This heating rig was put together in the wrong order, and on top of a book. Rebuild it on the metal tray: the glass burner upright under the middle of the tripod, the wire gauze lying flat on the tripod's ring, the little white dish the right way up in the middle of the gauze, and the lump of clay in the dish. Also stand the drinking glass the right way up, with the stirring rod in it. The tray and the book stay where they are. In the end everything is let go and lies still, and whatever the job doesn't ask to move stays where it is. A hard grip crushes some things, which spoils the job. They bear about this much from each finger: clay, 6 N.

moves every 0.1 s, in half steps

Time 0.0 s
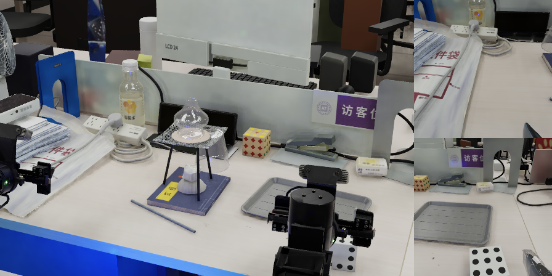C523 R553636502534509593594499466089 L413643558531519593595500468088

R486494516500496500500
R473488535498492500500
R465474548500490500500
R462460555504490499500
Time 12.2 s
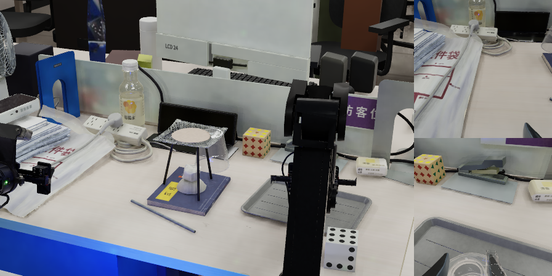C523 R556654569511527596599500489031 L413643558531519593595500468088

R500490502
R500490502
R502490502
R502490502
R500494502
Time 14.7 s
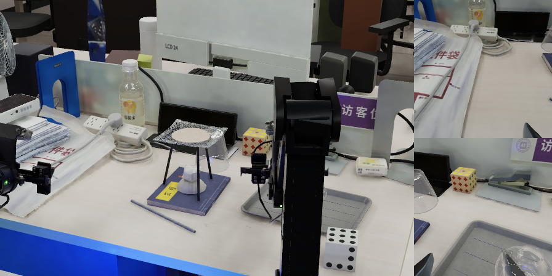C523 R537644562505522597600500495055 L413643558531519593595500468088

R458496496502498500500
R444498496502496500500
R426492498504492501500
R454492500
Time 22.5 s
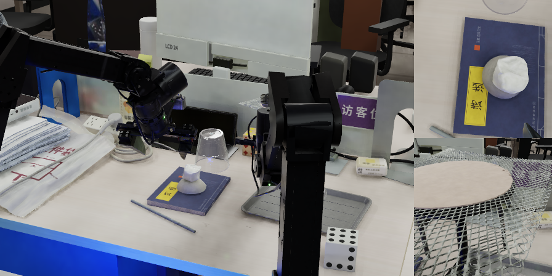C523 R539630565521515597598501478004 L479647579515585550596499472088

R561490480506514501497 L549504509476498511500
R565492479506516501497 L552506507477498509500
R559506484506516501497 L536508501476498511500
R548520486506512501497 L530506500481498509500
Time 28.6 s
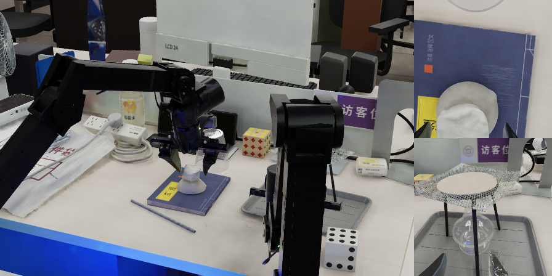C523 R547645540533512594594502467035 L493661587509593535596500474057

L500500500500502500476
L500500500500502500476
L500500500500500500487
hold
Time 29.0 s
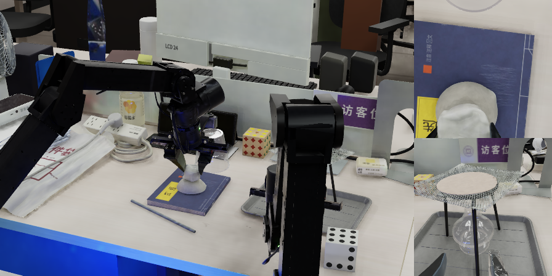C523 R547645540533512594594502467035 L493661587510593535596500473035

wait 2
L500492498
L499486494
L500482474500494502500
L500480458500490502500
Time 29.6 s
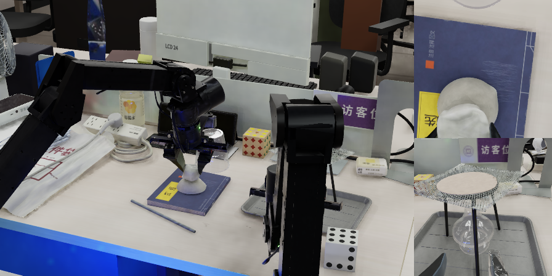C523 R547645540533512594594502467035 L492660584508594534597501475035

L504484438500486500500
L503494436500486498500
L500498454502488500500
L502506472504490499500
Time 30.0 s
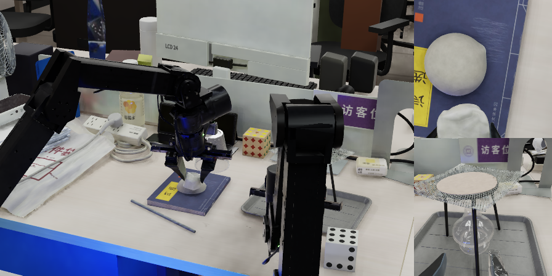C523 R547645540533512594594502467035 L493660573505594534598501481035

L498510482504490499500
L500512482502492498500
L502504488502494498500
L503504496
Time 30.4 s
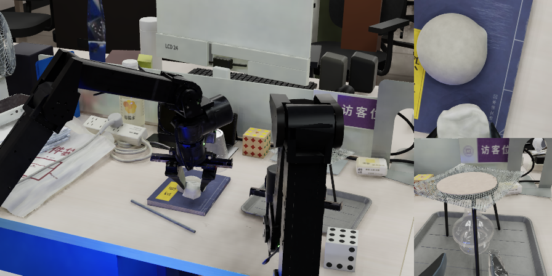C523 R547645540533512594594502467035 L493664570504594534599501485035

L500506500
L500508502
L500508500
L500508500
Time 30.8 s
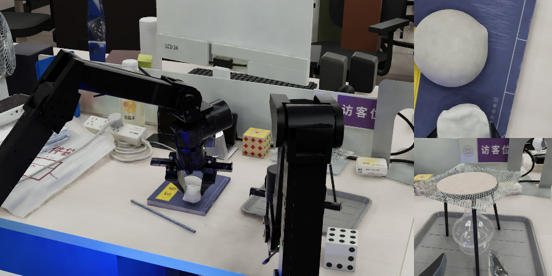C523 R547645540533512594594502467035 L493666570504594534599501485035

L500506500
L502504500
hold
hold
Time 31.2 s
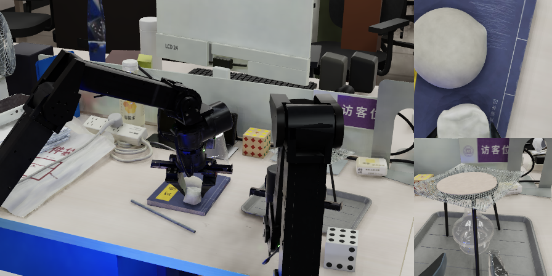C523 R547645540533512594594502467035 L493667570505594534599500485035

hold
hold
hold
hold
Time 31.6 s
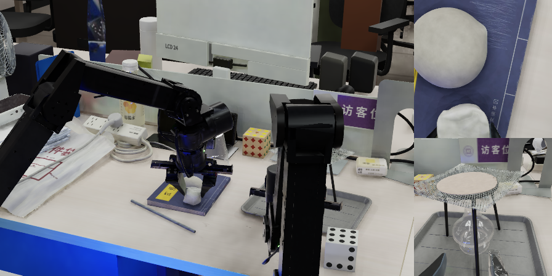C523 R547645540533512594594502467035 L493667570504594535599501485035

hold
L500500500500500500517
L500500500500500500517
L500500500500500500511
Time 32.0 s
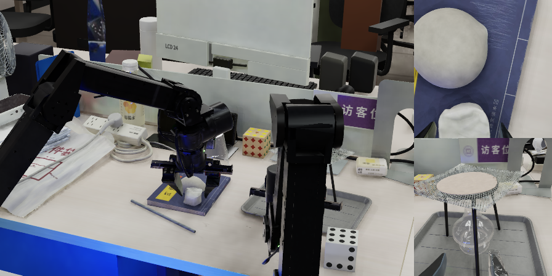C523 R547645540533512594594502467035 L493667570504593535599501486050

hold
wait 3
L498488498
L498476498
L495462507504504499500
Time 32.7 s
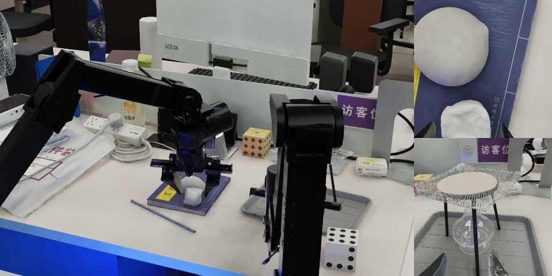C523 R547645540533512594594502467035 L493666570504593535599501485051

L492450517506508497500
L488460529508510497500
L488476531508510499500
L490486531508508501500
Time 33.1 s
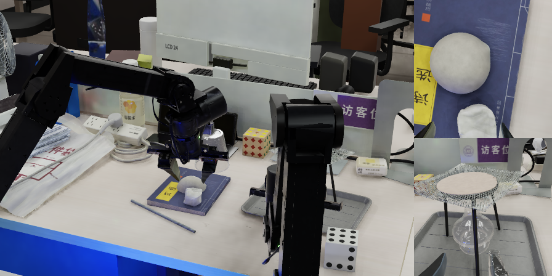C523 R547645540533512594594502467035 L492660573508592539598500481051

L493486525508508499500
L495486520506508499500
L498488518505506497500
L498490518504506499500
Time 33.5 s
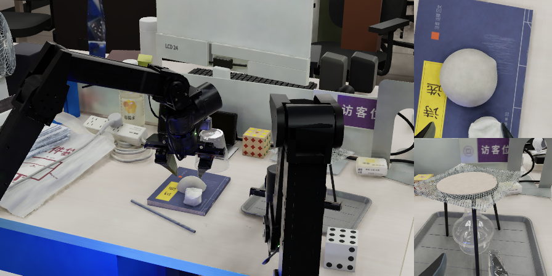C523 R547645540533512594594502467035 L490659577509591542597501477051

L498490518504506499500
L498490518504506499500
L498490514505504497500
L499492508
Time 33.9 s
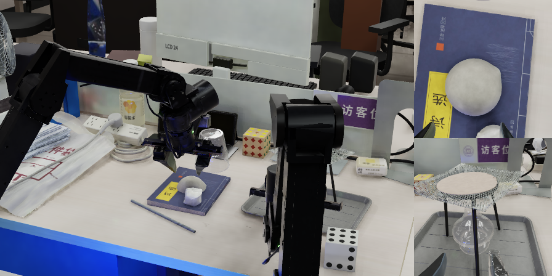C523 R547645540533512594594502467035 L490658580510590543597501475051

L501494504
L502494502
L502494502
L502494502
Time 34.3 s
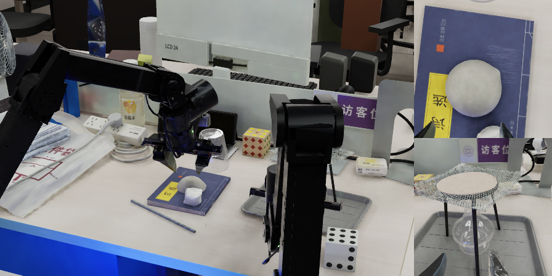C523 R547645540533512594594502467035 L490658580511589544597501475051

L502494502
L500496502
hold
hold
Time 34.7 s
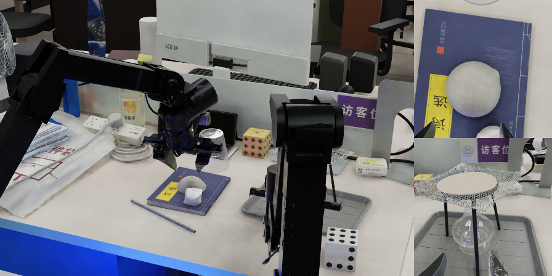C523 R547645540533512594594502467035 L490657581511589544597500474051

hold
hold
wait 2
L503512505500500502532
L505524511500500502532
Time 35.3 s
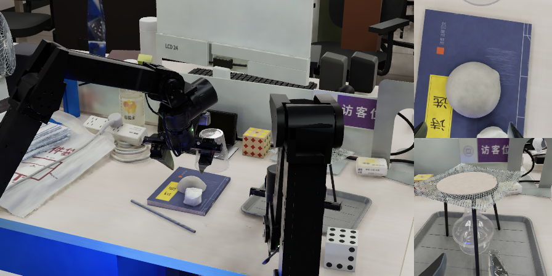C523 R547645540533512594594502467035 L490657581512589544597500474064

L506536517500500500519
L506540517
L506536515
L503528510
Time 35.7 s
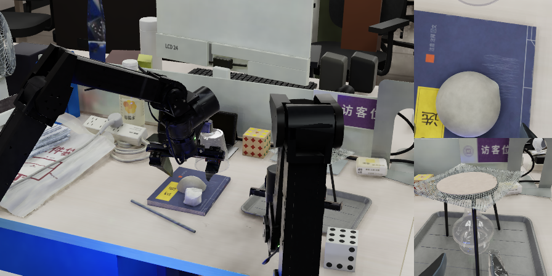C523 R547645540533512594594502467035 L491663584512589544597500474083

L503524508
L503524506
L503524506
L501522506
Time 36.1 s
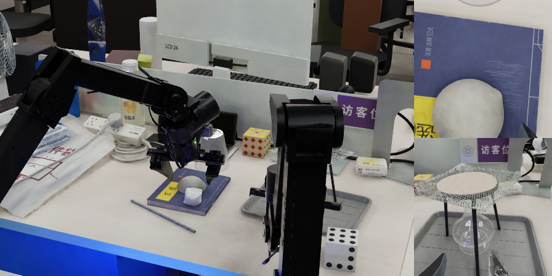C523 R547645540533512594594502467035 L491666585512589544597500474083

L501520506
L501520504
L501518504
L502514502
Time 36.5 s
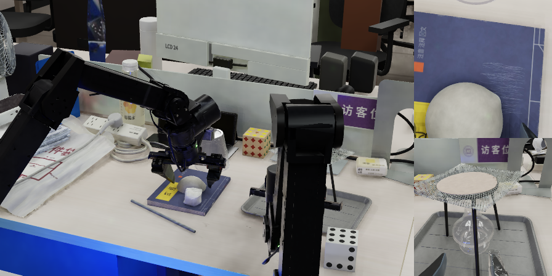C523 R547645540533512594594502467035 L492668586512589544596500474083

L500510500
L500506500
L500506500
L500508500
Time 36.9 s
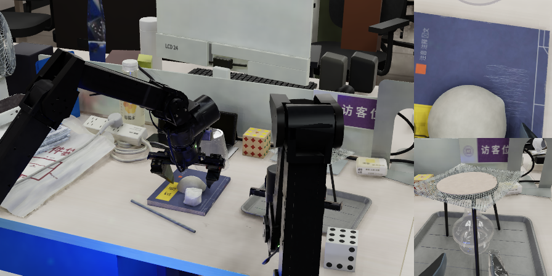C523 R547645540533512594594502467035 L491669586512589544597500474083

L500506500
hold
hold
hold
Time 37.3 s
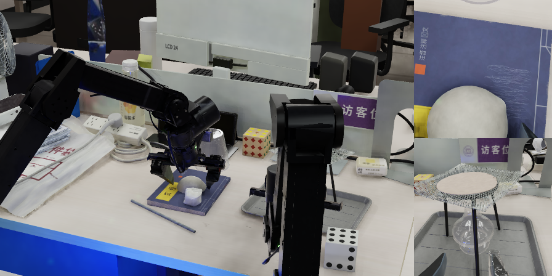C523 R547645540533512594594502467035 L491669586512589544597500474083

R500500500500500500540 L500502500500500500494
R500500500500500500540 L500500500500500500494
R500500500500500500538 L500500500500500500488
R500500500500500500520 L500502500500500500488
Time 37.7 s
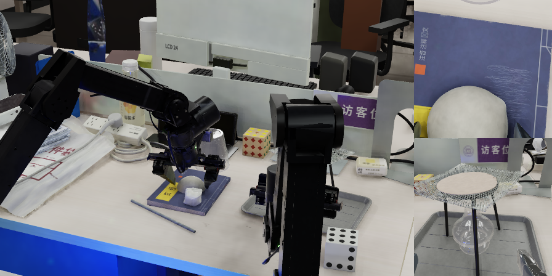C523 R547645540533512594594502467080 L491669586512589544597500474074

R500500500500500500508 L500500500500500500488
L500500500500500500488
L500500500500500500488
L500500500500500500494
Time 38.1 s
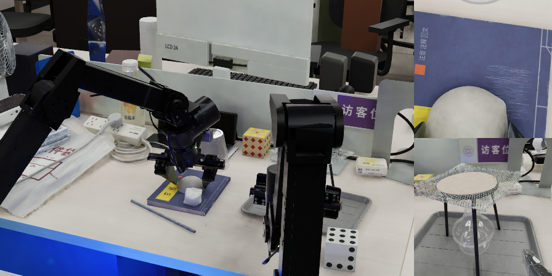C523 R547645540533512594594502467087 L491669586512589544597500474065

L500500500500500500494
R495492495503496506500 L500486500498500500494
R491486491504492513500 L502472498498500500504
R482476487507484523500 L505452495495502493500
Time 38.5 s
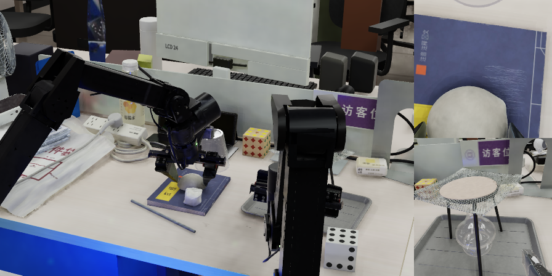C523 R547643539530511595595507469087 L492667586512590543597499474065

R476472485508478529500 L507440493489502488500
R470468484508476533500 L516430488483502479500
R468470482507474535500 L523428483477502473500
R469470492507474537500 L523436481474502470500
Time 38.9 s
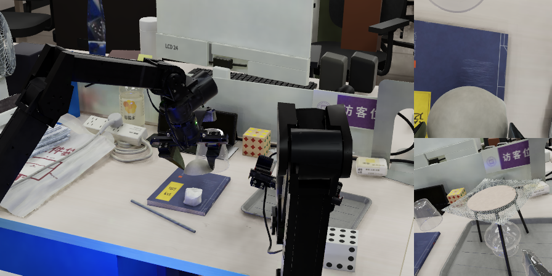C523 R542635536515509599594528484087 L496656584525592532595483473065

R469470502507472537500 L525438477472504470500
R469464518509472538500 L527436477470504470500
R470460528511474536500 L528434476470504468500
R469460534511474536500 L526440475470504470500
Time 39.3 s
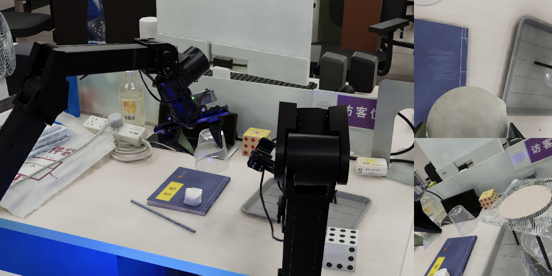C523 R537629539497504600587550500087 L501645581544589515589460476065

R471456534513474536500 L526444473470504470500
R471452534513474536500 L528442476470504470500
R473452535513474536500 L528442476468504469500
R473452535513474536500 L528440476468504469500
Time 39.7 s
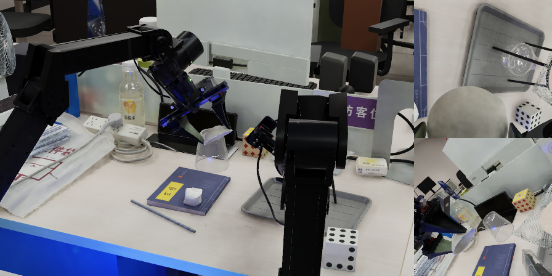C523 R533621547483495598572568516087 L507634577560580499579440484065

R473452535513474536500 L528440474468504469500
R473450533515474536500 L528440474468506467500
R473450533515472536500 L530438474468506467500
R474452531513474534500 L532436476470506466500
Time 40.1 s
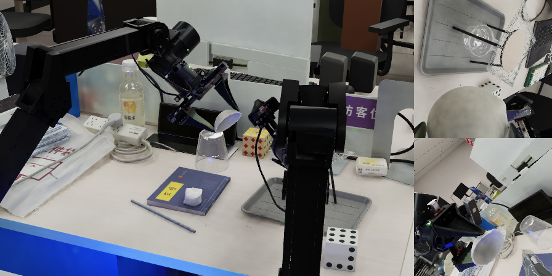C523 R528614554471481594550580532087 L512624573574565483566425495065

R474454529512474532500 L529434478470504466500
R479464521509480523500 L529432478470506466500
R484474512508486517500 L525434479474506468500
R489484507505492511500 L519442482481504475500
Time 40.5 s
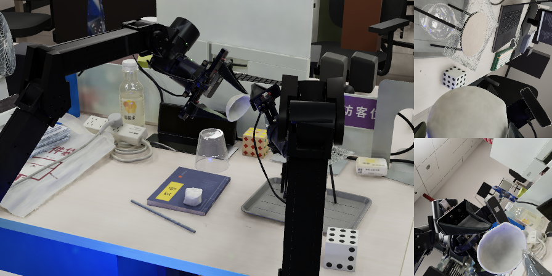C523 R525608558464472589535585540087 L517616570583548473552415508065

R494490503503494505500 L514450486485504480500
R496494499 L510452487487504480500
R496496499 L510456487488504482500
L508460487492504485500
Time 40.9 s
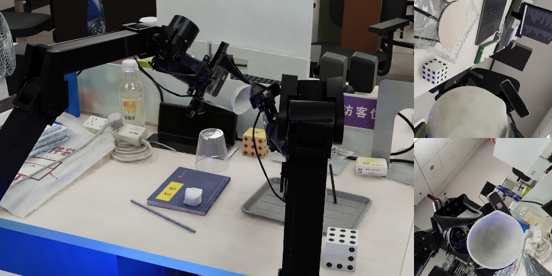C523 R525607558464471589533585541087 L520612569587538469544412516065

L506462489492504485500
L504464488492504485500
L503464490494504487500
L503462490494504487500
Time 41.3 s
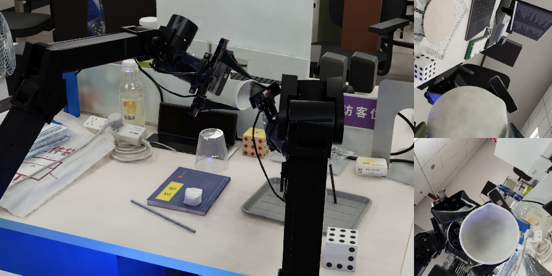C523 R524607558463471588533585542087 L521609569589532467539410520065

L501468490495504489500
L499474492499504492500
L499478492501502494500
L497480494501502494500
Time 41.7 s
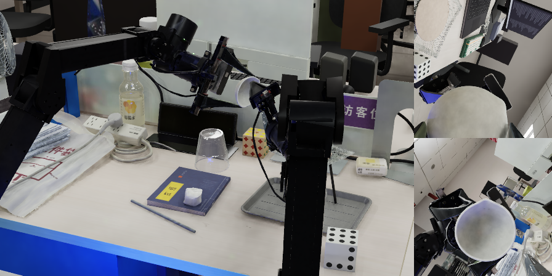C523 R524607558463471588533585542087 L521607569590529467538410522065

L497480494501502494500
L497480494503504494500
L497480494
L497484494
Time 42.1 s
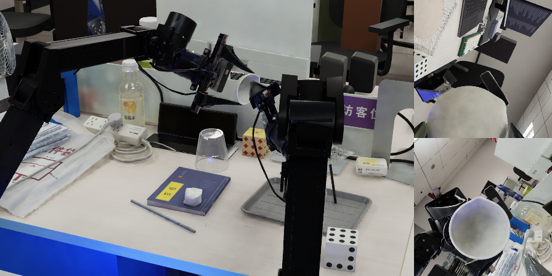C523 R524607558463471588533585542087 L521606568590528466536409521065

L499492496
hold
hold
hold
R494498511
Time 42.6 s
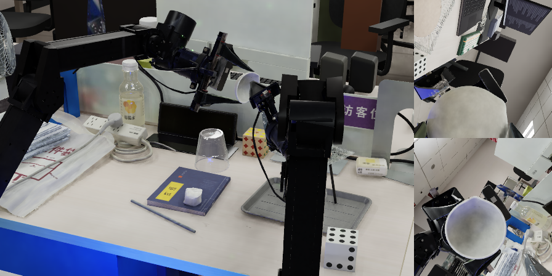C523 R524607558463470588533585542087 L521605568590527465536409521065

R489498521
R485498532
R487498535
R488498531
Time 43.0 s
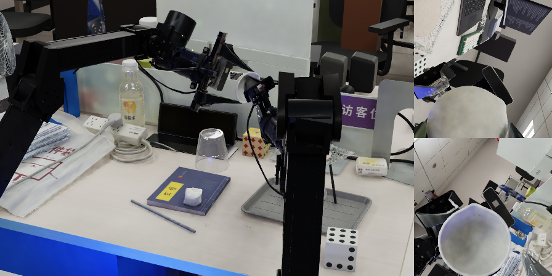C523 R522605564462470587532584543087 L521605568590527465536409521065

R491500523
R495502520
R496500518
R496500518
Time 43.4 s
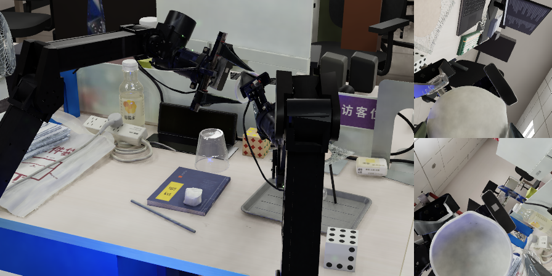C523 R520605567462470587533584543087 L521605568590527465535409520065

R494500515
R496502514
R496502514
R496500512
